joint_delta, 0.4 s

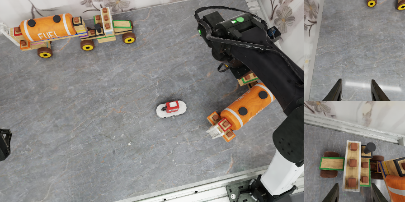R joints 11 117 100 -81 40 91, 379 -343 146, 1 -66 -75, -97 -17 14, 50. L joints 12 72 73 -61 4 6, 297 359 235, 50 5 -87, 10 -100 0, 46. Camera 162 7 759, 26 -6 -96, -22 -98 0

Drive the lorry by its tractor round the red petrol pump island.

R503470453558544551501 L500500500500500500501
